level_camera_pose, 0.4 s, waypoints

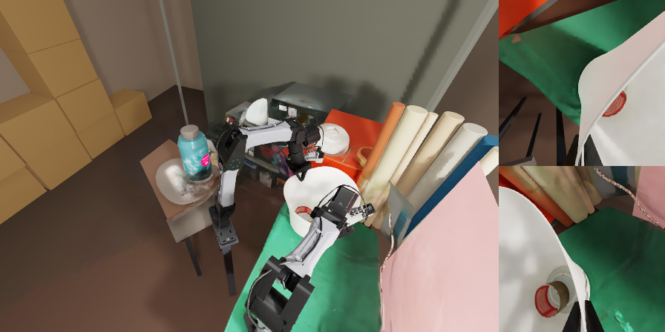R 315 689 446, 48 75 46, 30 35 -89, 5. L 219 709 672, 27 95 -16, 35 -25 -90, 4. Camera 888, 0 69 73, 100 0 0
R579672361548575546530535411005 L555677418527595484535475410004

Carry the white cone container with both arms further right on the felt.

R576662355546576546534533412000 L555668412528595484535474410000
